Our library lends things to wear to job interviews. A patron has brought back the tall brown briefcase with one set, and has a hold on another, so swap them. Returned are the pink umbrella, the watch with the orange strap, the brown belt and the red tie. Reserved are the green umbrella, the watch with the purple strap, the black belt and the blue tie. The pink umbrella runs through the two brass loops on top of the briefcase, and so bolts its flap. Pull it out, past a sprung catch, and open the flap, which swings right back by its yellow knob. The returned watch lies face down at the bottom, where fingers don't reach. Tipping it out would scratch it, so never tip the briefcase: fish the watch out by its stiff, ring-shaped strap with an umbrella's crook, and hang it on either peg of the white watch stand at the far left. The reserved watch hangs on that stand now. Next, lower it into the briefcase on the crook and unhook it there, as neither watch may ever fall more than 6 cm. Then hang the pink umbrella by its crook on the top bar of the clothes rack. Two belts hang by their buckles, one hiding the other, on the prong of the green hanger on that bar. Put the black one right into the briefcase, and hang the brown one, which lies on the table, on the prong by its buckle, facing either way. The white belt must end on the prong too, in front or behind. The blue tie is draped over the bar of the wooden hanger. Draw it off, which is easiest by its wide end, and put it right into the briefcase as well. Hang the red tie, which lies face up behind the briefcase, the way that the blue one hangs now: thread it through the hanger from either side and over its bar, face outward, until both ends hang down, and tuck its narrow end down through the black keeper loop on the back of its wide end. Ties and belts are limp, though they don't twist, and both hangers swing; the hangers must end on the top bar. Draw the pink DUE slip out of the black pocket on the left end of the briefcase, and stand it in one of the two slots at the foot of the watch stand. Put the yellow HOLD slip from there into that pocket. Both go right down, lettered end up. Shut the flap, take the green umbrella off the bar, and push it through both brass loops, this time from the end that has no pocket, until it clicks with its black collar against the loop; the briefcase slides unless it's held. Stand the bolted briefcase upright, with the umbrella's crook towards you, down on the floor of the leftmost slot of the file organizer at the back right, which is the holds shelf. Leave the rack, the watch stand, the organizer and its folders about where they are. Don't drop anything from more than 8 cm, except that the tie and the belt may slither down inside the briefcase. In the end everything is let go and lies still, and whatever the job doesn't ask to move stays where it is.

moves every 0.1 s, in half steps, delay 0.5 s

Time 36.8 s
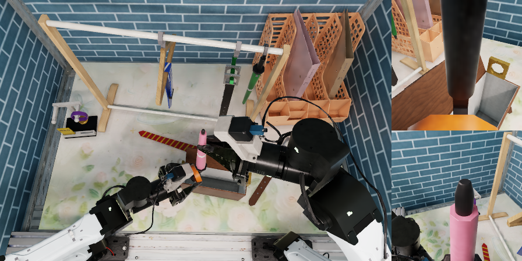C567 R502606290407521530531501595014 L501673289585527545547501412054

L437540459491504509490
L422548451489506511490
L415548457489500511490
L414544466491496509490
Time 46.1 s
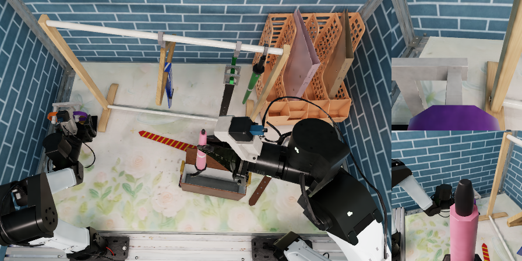C567 R502606290407521531531501595014 L393703348490528596600500510071

L498492504502500502460
L497478508
L495466511
L495452513504500502490
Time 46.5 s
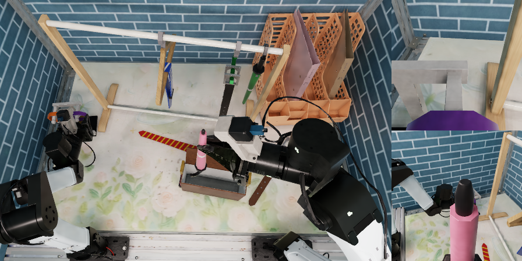C567 R502606290407521531531501595014 L393703348491528596600500510054

L496438515510500503490
L499450492511504505490
L504468467509506505490
L509486437505506506490
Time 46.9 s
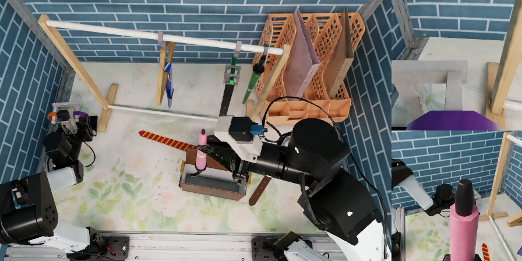C567 R502606290407521531531501595014 L393703348491528595600500510054

L515502416500508504490
L522506409496512502490
L532508410492516499490
L564500412487528495490
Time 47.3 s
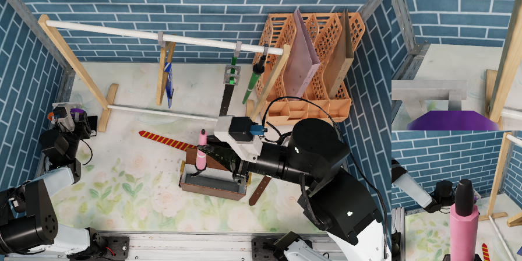C567 R502606290407521531531501595014 L393697348490526596600501510054

L593498413483538492490
L609470417487546493490
L616452420489548495490
L620450420490550497490
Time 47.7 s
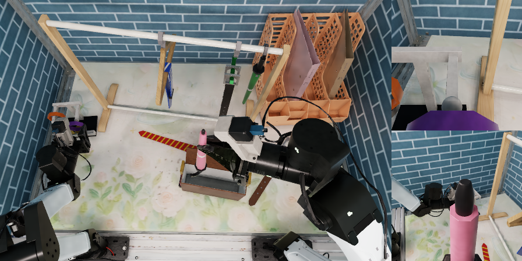C567 R502606290407521531531501595014 L395698334492528596600501509054

L620454420488548497490
L618450424492548499490
L618446426494548501490
L613448435498544500490
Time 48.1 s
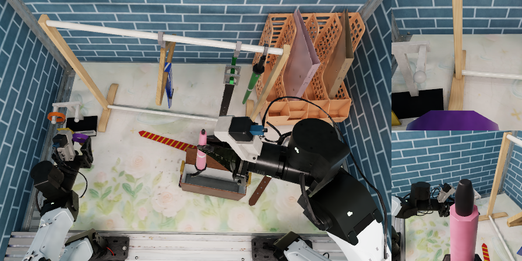C567 R502606290407521531531501595014 L406690321505528596600500495054

L606450442498536498490
L608456445500536498490
L609454449502534498490
L614454459504536498490
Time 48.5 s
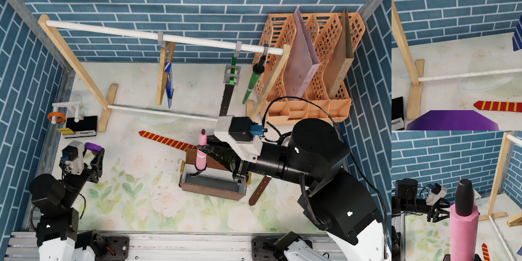C567 R502606290407521531531501595014 L424678309527526593596502472054

L621450464506536495490
L625446464507538495490
L629440463509540493490
L621434466513538488490
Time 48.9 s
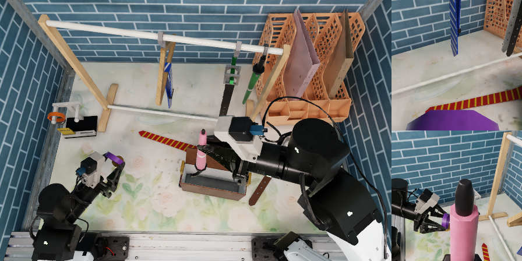C567 R502606290407521531531501595014 L445671298551525582585502447054

L613428469513534486490
L595434487512522485490
L581438505512514485490
L554458514509506489490
